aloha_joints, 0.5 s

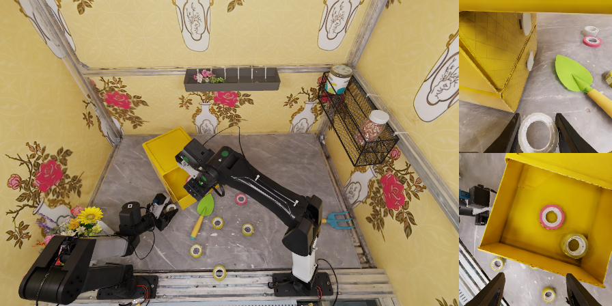R joints 54 106 115 -72 3 2, 261 45 255, 31 35 -89, 78 -62 3, 66. L joints -8 76 6 41 31 18, 275 185 60, 68 -60 -42, -68 -74 -5, 40. Camera -131 -62 885, 65 0 -76, -1 -100 -2
[-0.132, 1.321, 0.109, 0.709, 0.540, 0.322, 0.45, 0.950, 1.854, 2.014, -1.251, 0.054, 0.032, 0.74]

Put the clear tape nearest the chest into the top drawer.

[-0.035, 0.838, 0.438, -0.362, 0.607, 0.536, 0.40, 1.046, 1.668, 1.739, -1.162, 0.116, 0.147, 0.80]
